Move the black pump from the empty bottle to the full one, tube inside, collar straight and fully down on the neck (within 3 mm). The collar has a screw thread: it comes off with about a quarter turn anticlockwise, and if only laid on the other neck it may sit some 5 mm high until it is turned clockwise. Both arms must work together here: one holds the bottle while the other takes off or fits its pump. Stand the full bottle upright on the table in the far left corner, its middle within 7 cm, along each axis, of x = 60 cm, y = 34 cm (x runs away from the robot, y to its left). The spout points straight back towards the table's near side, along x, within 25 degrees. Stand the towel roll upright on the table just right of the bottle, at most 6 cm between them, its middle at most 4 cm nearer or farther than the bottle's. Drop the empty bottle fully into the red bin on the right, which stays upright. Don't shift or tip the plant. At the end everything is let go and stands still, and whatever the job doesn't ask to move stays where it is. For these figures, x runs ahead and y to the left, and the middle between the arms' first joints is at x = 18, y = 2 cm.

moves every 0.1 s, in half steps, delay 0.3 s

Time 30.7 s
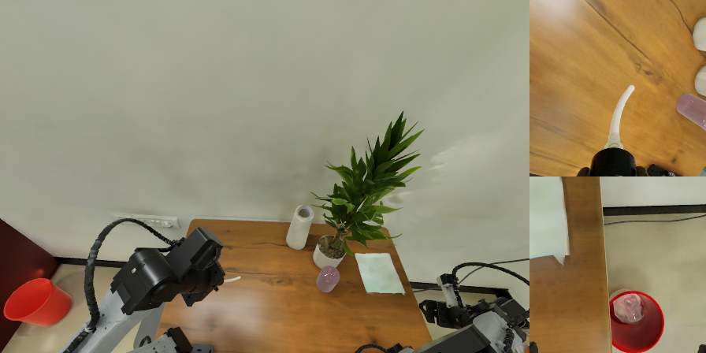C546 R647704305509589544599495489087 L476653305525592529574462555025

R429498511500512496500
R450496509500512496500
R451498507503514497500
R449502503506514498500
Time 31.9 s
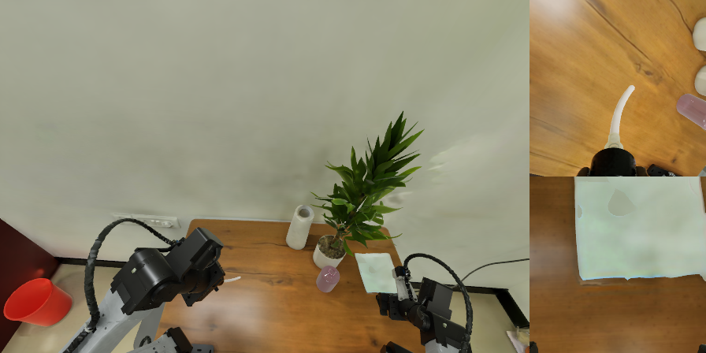C546 R610700309508585552600494494087 L476653305525592529574462555025

R446496511530524494500
R469490514531530496500
R478486520539538500500
R473484524546542501500
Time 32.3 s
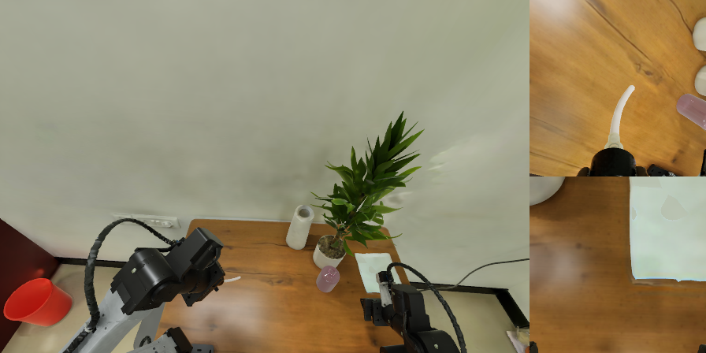C546 R596701307504582557600494502087 L476653305525592529574462555025

R451486524550532501500
R445480529561534506500
R442474534572536512500
R452468536568532518500
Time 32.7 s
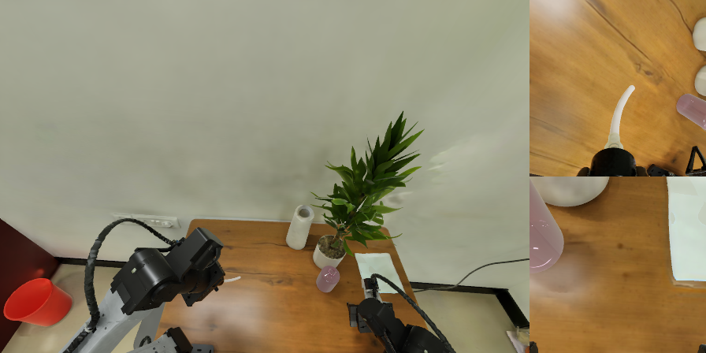C546 R584702305505576565599490505087 L476653305525592529574462555025

R447464539570526524500
R447458539568522529500
R442460532564514526500
R442460532562510525500
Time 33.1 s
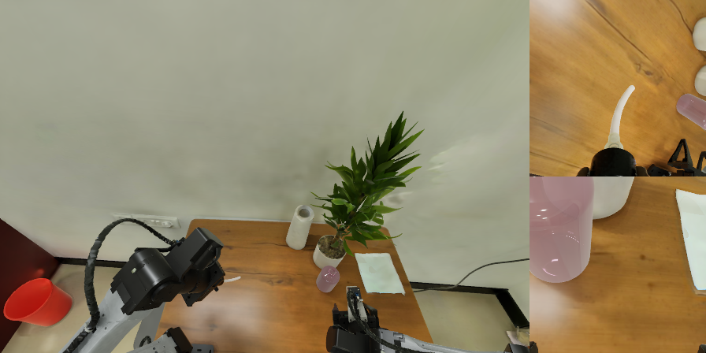C546 R578704306515564576598482496087 L476653305525592529574462555025

R445456530558506526500
R449456529553504526500
R454460525548502524500
R459462521544500519500
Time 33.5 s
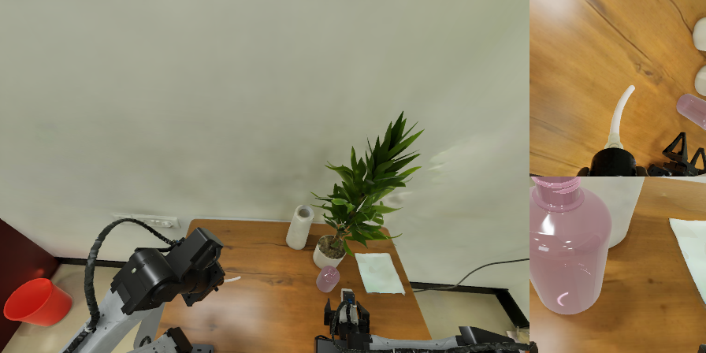C546 R572704309520545587598486485087 L476653305525592529574462555025

R461464520543500517500
R462466519543498515500
R462468519540498514500
R469468514536496514500
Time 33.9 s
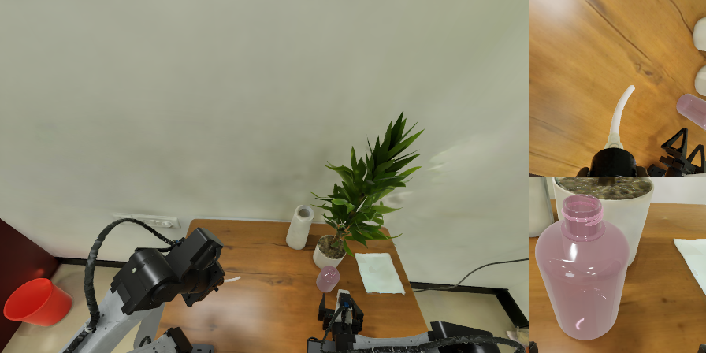C546 R568703311521534592598491481087 L476653305525592529574462555025

R474470510529496512500
R480472508524496512500
R481474507521496509500
R485476506520494507500
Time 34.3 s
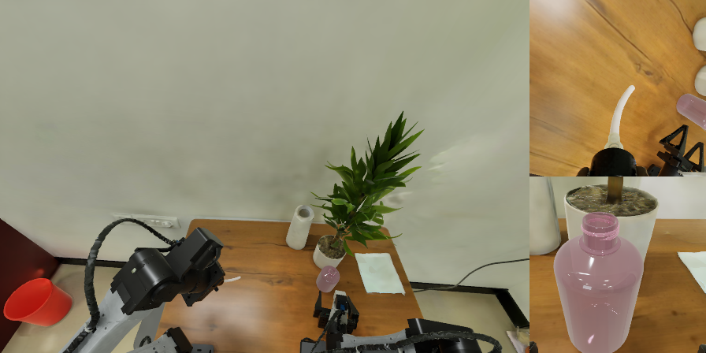C546 R566702312521527594598493480087 L476653305525592529574462555025

R485476506519494505500
R487480505517494504500
R491484504514496503500
R494490502510498503500
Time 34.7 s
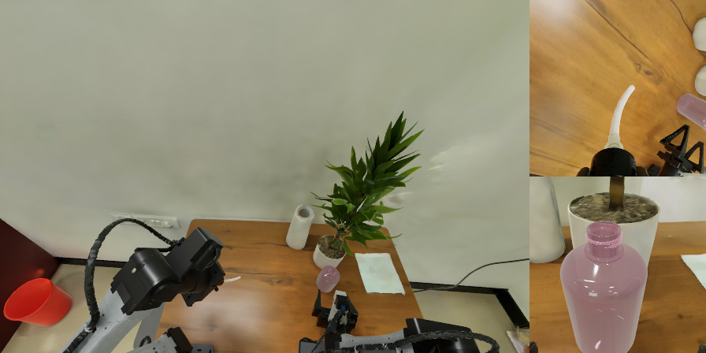C546 R565701313521525595598497479087 L476653305525592529574462555025

R496494501
hold
hold
hold
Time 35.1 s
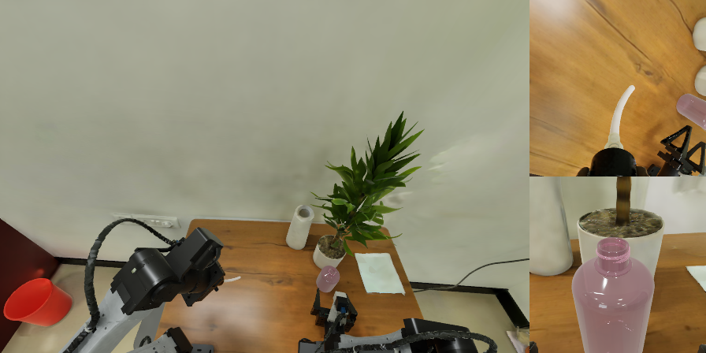C546 R564699313519519596598500481087 L476653305525592529574462555025

hold
R502522521504506499500
R504542542509510496500
R507546545510512494500
R504548552510512494500
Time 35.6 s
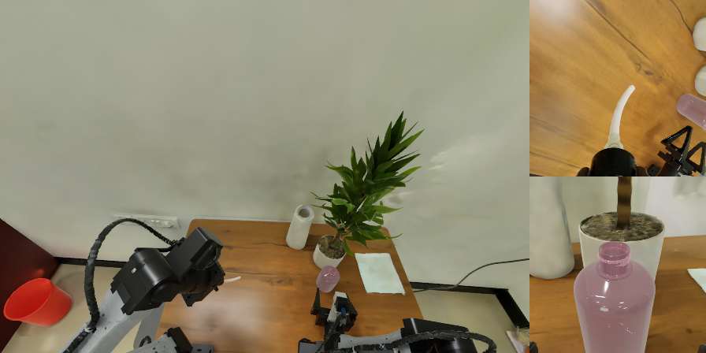C546 R563699314518518597598501481087 L476653305525592529574462555025

R490544560515510500500
R491534558514508503500
R494520556512506504500
R499506556512504508500
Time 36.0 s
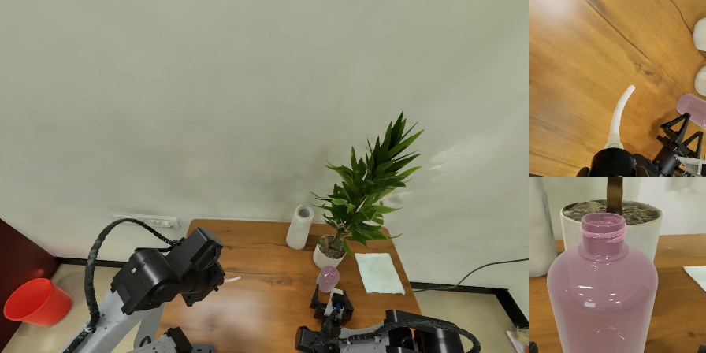C546 R566707319525514596597496475087 L476653305525592529574462555025

R502494549510504509500
R502486538511502511500
R499480529509498512490
R490476519506494515490
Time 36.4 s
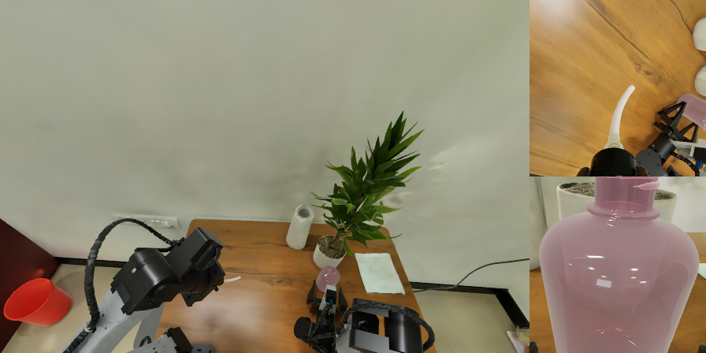C546 R565713324528511595596493472087 L476653305525592529574462555025

R487476512504492516494
R488484509503492512500
R491488506501492508500
R493492505500492506500
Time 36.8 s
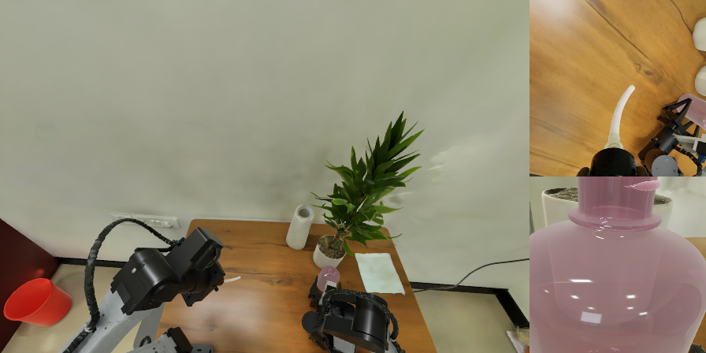C546 R566712328531508595595495469078 L476653305525592529574462555025

R497498503497494503460
R497500503499494503460
R499500503498496501460
R497500503499498503460
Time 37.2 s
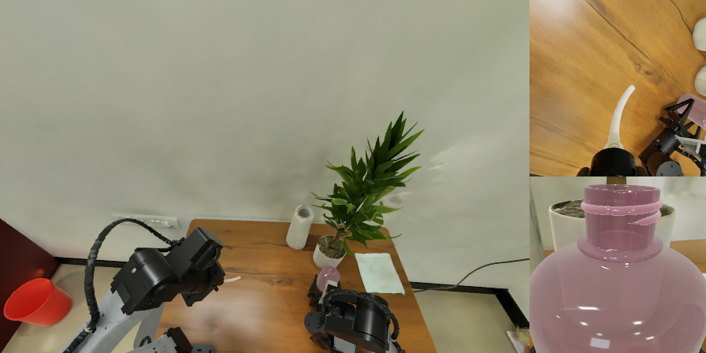C546 R565711328530507595596498470070 L476653305525592529574462555025

R497500503499498503460
R496484501
R496466501
R480444499501498502490
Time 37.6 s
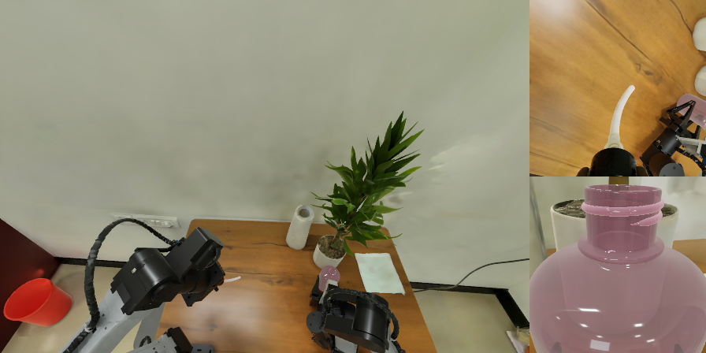C546 R565711328528508596596498472062 L476653305525592529574462555025

R469428497503500501490
R473446496
R452466493503500497490
R441486491501498493490
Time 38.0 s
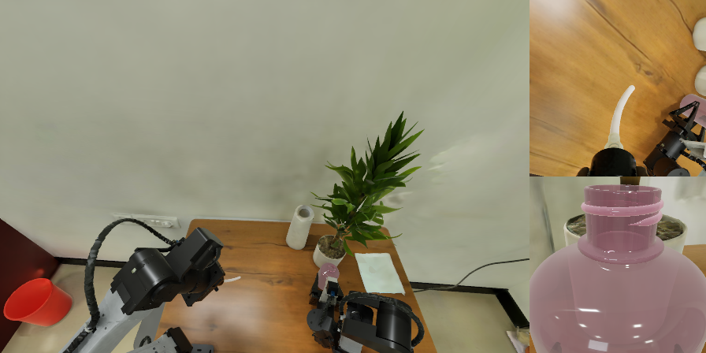C546 R563705329525510596597499475062 L476653305525592529574462555025

R423486490505498496490
R446484494506502500490
R448484493507504501490
R445482492507504501490
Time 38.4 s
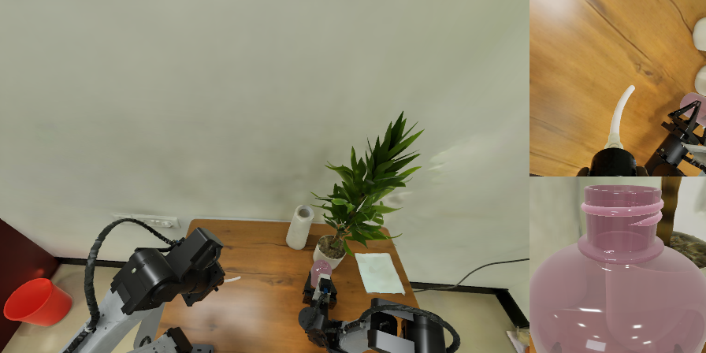C546 R554701329520511597598498480062 L476653305525592529574462555025

R423478492508502503490
R436478491510502504490
R441478491510504503490
R438480490509504501490
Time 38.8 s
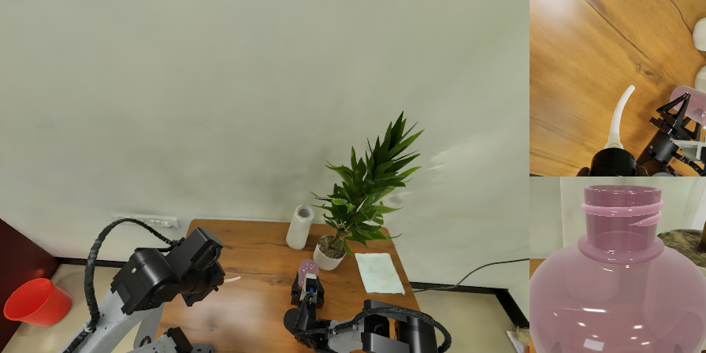C546 R543700329515512598599496485062 L476653305525592529574462555025

R419472491509502505490
R434470490509502507490
R438474490509502505490
R435478489508502503490
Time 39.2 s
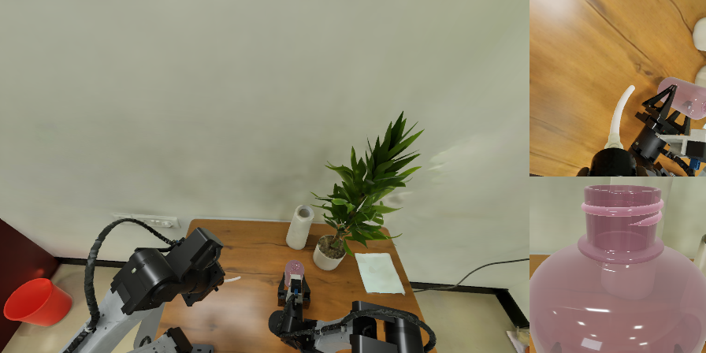C546 R531700328510512599599495490062 L476653305525592529574462555025

R418476490508500503490
R431474489508502503490
R433476488508500503490
R428480488507500501490
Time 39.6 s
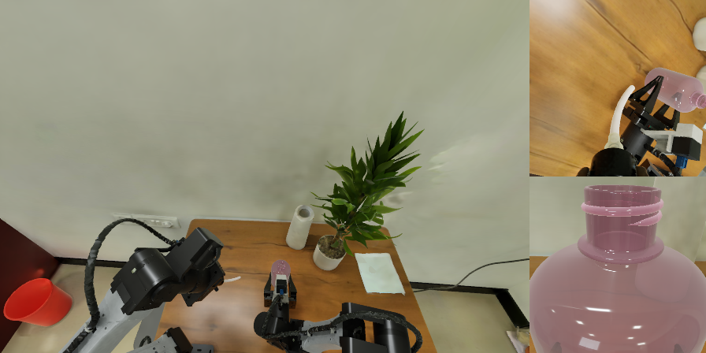C546 R519699327506511599600497494062 L476653305525592529574462555025

R418484488505498502490
R421500486506498504490 L509502507496494500490
R435518487506498504490 L520504513493488499490
R463548489 L538504524486480497490
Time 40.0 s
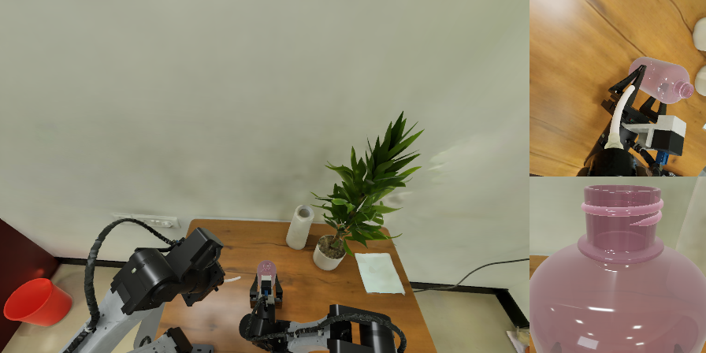C546 R506699327502511599600497498062 L476653305525592529574462555025

R480556493504502505490 L551502531483474494490
R489532494504504511490 L545496527486478493490
R487506494507504517490 L545492521488476492490
R489506494505504513490 L543488515487478490490
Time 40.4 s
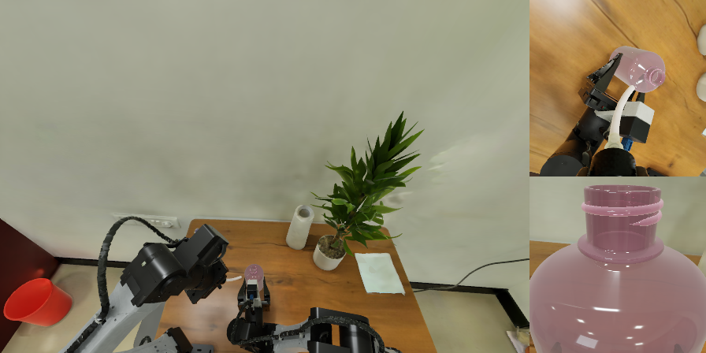C546 R499707326500511599600492501062 L478654308522594526571466561025

R491510493504504511490 L544486513487478490490
R491510493503502507490 L530494505489484494490
R493510492 L523502499488488496490
R493510492 L518504497488492498490
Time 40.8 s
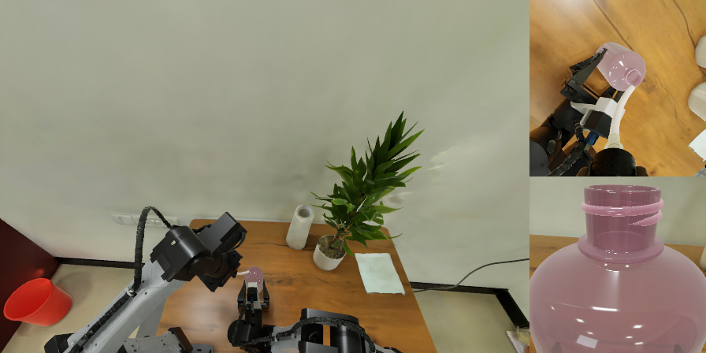C546 R499710326500510600600496500062 L485655313520596522564470571025

R493510492 L519506499488494498490
R493510492 L519508499489496500490
R493510492 L516504498491498499490
R493508494500500500514 L514502497493498499490
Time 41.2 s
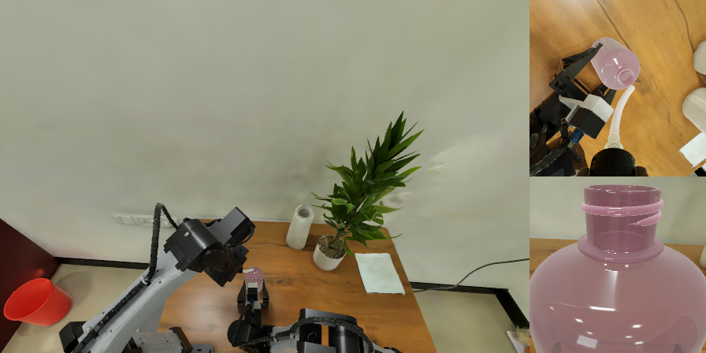C546 R499710326501509600600498499062 L488656315519596519559474577025

R493508494 L513504495494500500490
R495508493 L513506495492500501490
R499502496499500498488 L510504494494500500490
R503498501502502499488 L509500494
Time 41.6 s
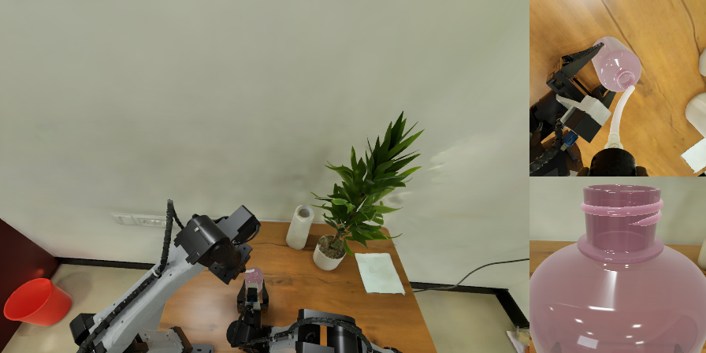C546 R498711326502508600600499498068 L490658316517597516558477578025

R503496503502502499493 L505496491
R501494504 L505496491
R501496504 L505496491
R503496503 L505496491
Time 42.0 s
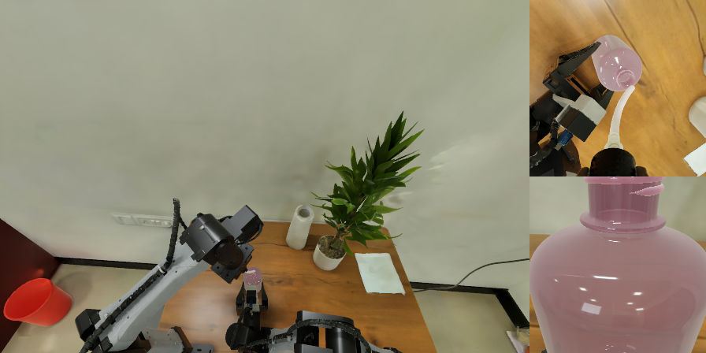C546 R497712325501509600600498500063 L490659316515598515558479579025

R503496501 L505496491
R503496501 L504496494
L500496496
hold
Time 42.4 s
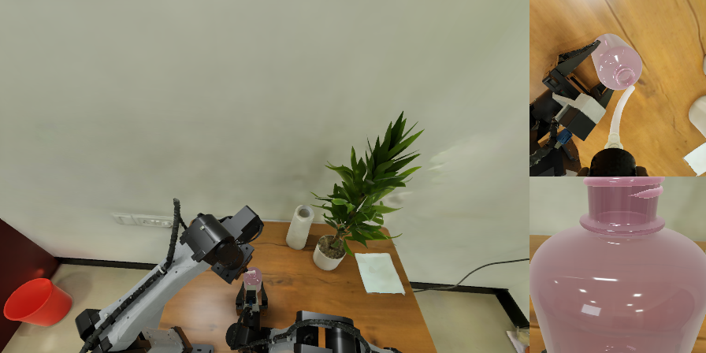C546 R497712325500509600600499500063 L491659316516598515558479579025

hold
hold
hold
hold
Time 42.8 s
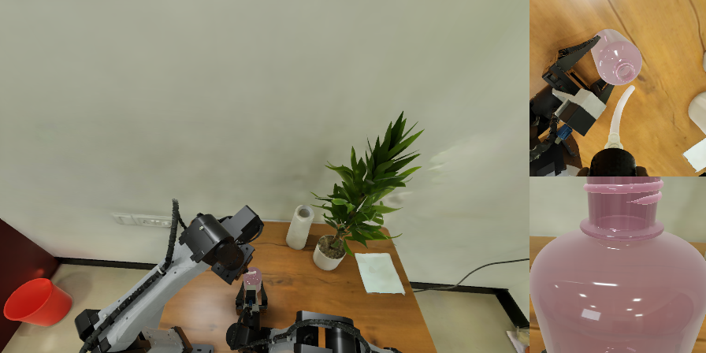C546 R497712325500508600600499500063 L491658315516598514558479579025

L498502505
L494504507
L491506510
L487508512501502502490
L489508511
L494508507
L497508503
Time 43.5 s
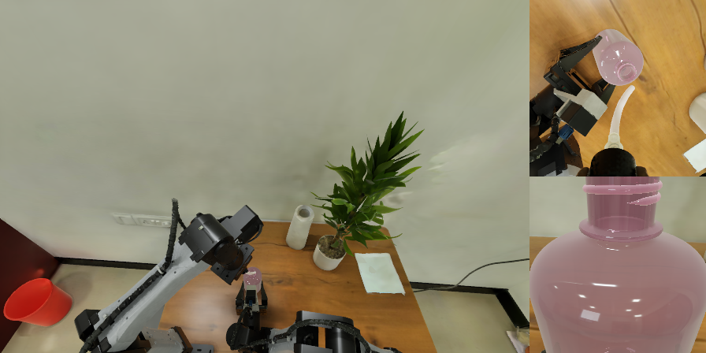C546 R497712325501508600600499500063 L491658315516598513557479579025

L497508503
L497508503
L497508503
L497506503
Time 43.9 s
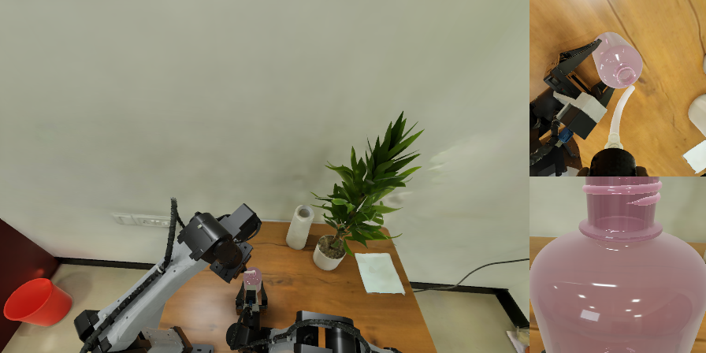C546 R497712325501508600600499500063 L490658316516598514557479579025

L499504503
hold
hold
hold
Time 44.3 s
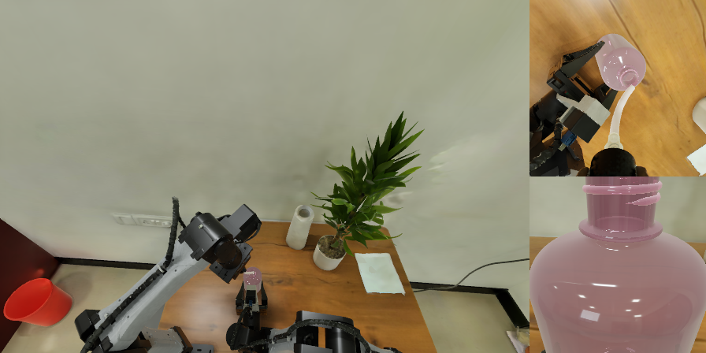C546 R497712325501508600600499500063 L490659316515598513558481579025

hold
hold
L497500503498498501490
L499502507499498503490
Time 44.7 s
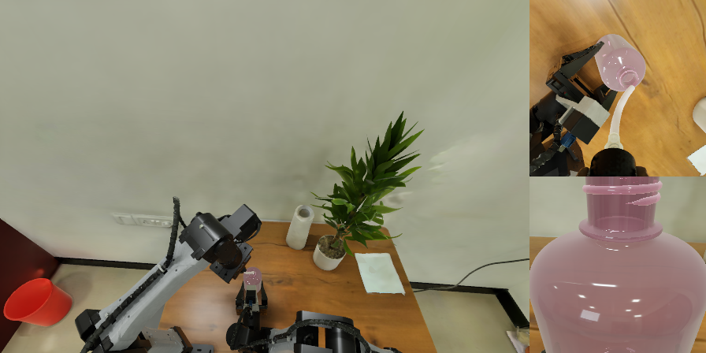C546 R497712325501508600600499499063 L490659316515598513559480579025

L501506508497500503490
L506510510496500506490
L510518515493500509490
L514524518491500510490
L518526523492500512490
L520528524490500513490
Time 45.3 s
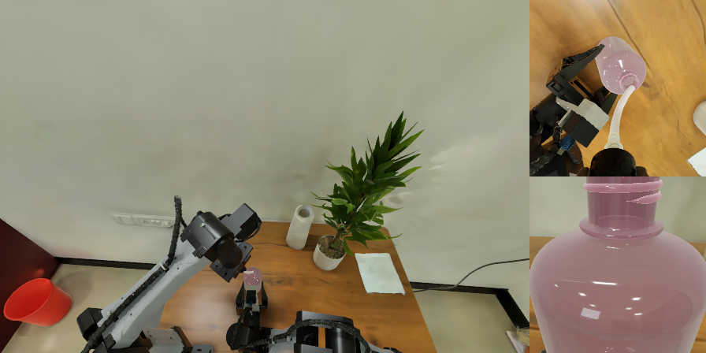C546 R497712325501508600600498499063 L490661317513598511559483579025

L524528527492500512490
L523528525492500512490
L519526520494500511490
L516522519496500510490
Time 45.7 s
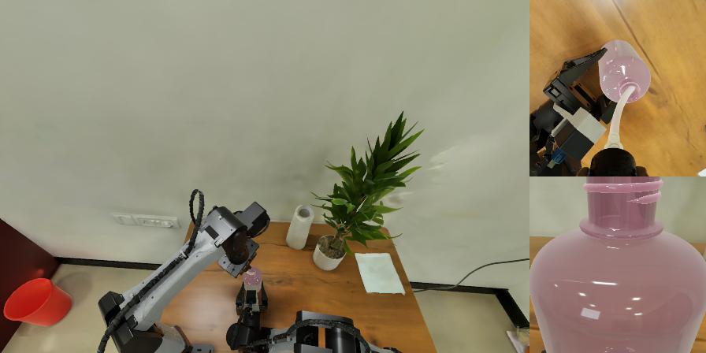C546 R497712325501508600600498499063 L493666321507600505560492580025

L515520516497500510490
L513522516497500510490
L510522515499500507490
L510522513499498507490
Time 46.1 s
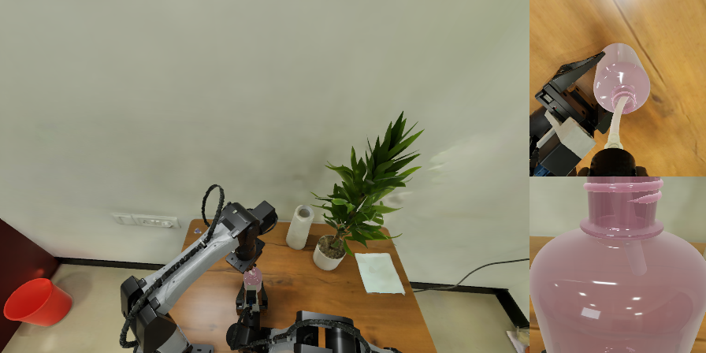C546 R497712325501508600600498499063 L495671323503600500560498580025

L506516510
L505518507
L502522506
L504526505
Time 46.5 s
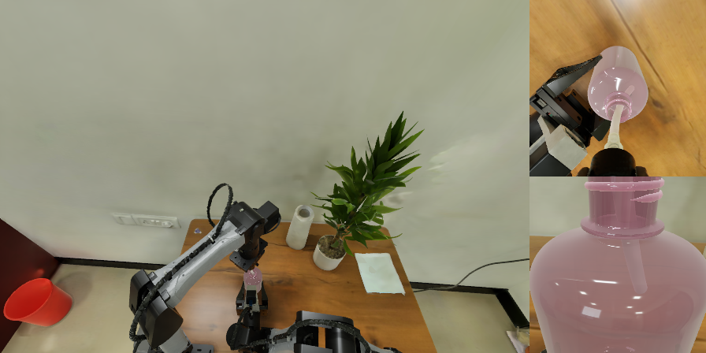C546 R498712325501508600600498499063 L496674324501600499560501580025

L501526504
L501524504
L501516502
L499508503
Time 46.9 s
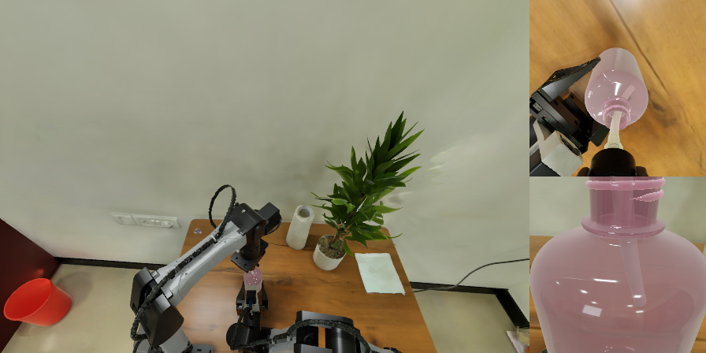C546 R498712325501508600600498499063 L497676325500600498560501580025

L498504501
L497504499
L497504499
L497502499
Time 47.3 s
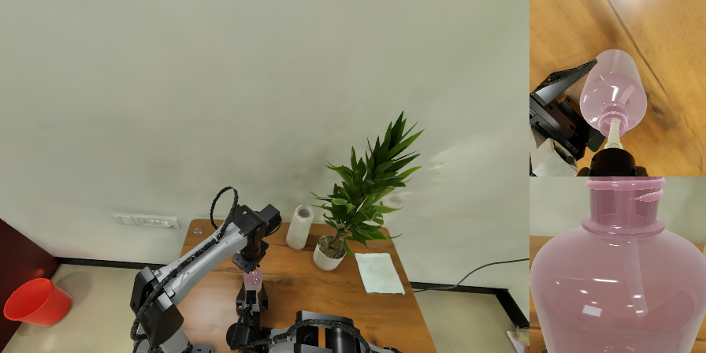C546 R498712325501508600600498499063 L497678325501600498560501580025

hold
hold
hold
hold
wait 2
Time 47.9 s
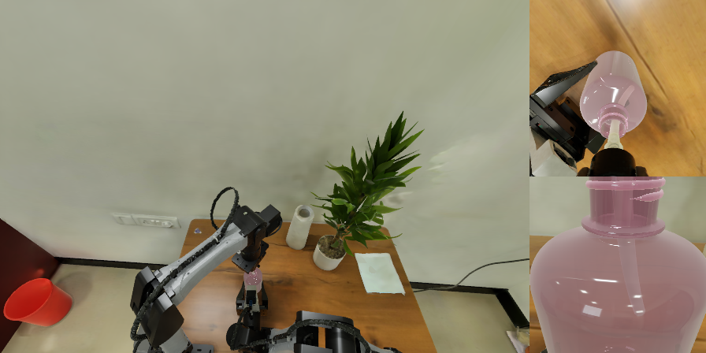C546 R498712325501508600600498499063 L497678325500600499560501580025

L499506498
L503510497
L503518497
L505524496498502501490
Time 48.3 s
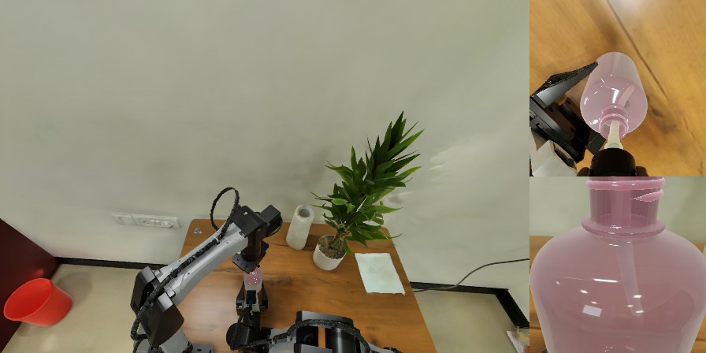C546 R498712325501508600600498499063 L497679325499600499559501581025

L507534497
L508536499
L507530501
L509536501
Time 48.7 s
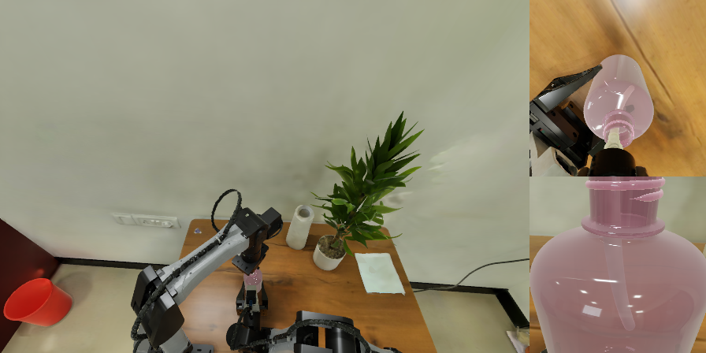C546 R498712325501508600600498499063 L497681325497600498559503580025

L509544501
L509550501
L509552501
L509556501493500503490
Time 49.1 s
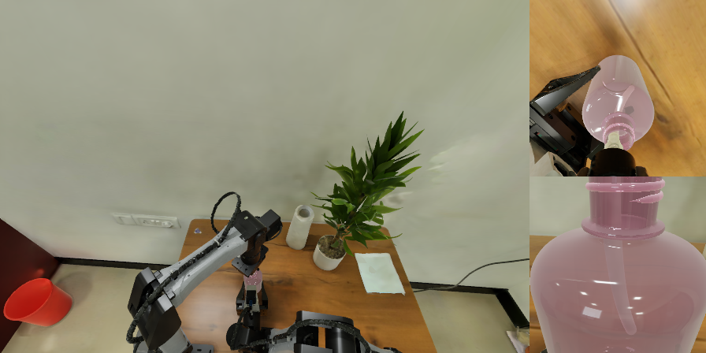C546 R498712325501508600600498499063 L496682324499600501560500580025

L508562499491500504490
L508566499491500504490
L509562501491542504490
L510564503491582506490
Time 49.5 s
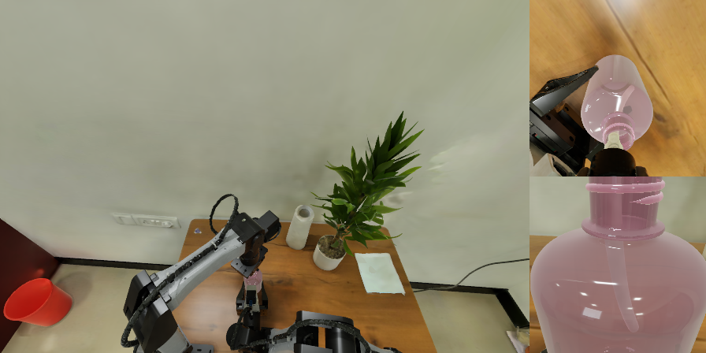C546 R498712325501508600600498499063 L496682324500600502559498580025

L510564503490616508490
L509564501490636508490
L506560500490646508490
L507518501497650499490
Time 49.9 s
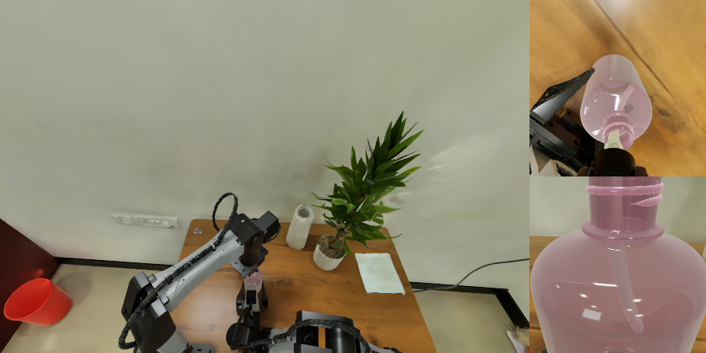C546 R498712325501508600600498499063 L496682324501600504573497568025

L499516496496652501490
L499516496496652501490
L499516496496654501490
L497514497496654501490
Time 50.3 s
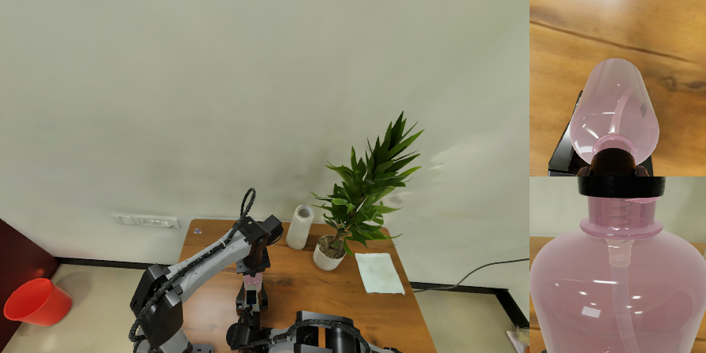C546 R497712325501508600600499499063 L497689324498600501600502501025

L497514497496614501490
L497514497496574501490
L497514497496540501490
L497514497496522501490
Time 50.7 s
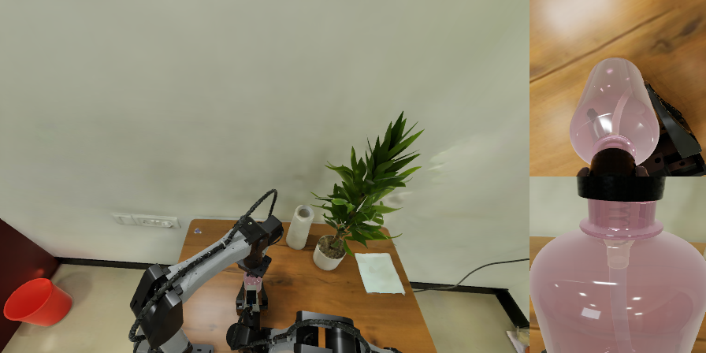C546 R497712325501508600600499499063 L497689324499600501583501445025

L497514497496514501490
L497514497496510501490
L497514497496508501490
L497514497496506501490
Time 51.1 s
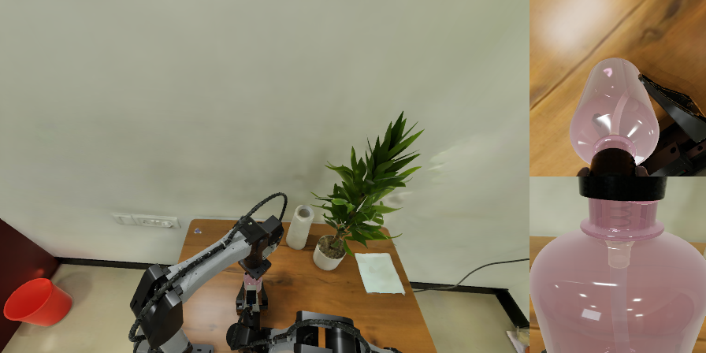C546 R497712325501508600600498499063 L497689324499600501570501428025

L497514497496506501490
L497514497496506501490
L497514497496506501490
L497514497496506501490
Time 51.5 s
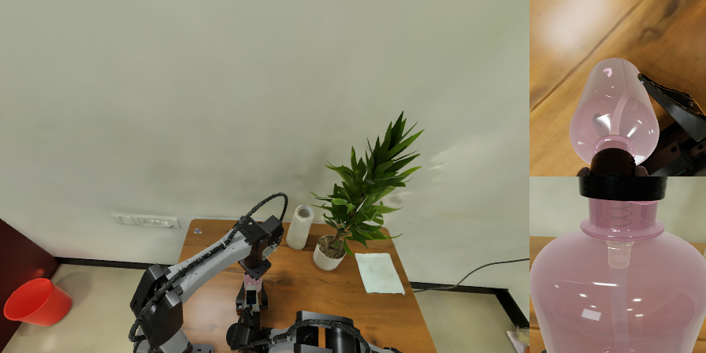C546 R497712325501508600600498499063 L497689324499600501569501427025

L497514497496506501490
L497514497496552501490
L496514495496598501490
L497514497496636501490
L497514497496656501490
L497512497496664501490
L499508496496670500490
L499508498497672499490
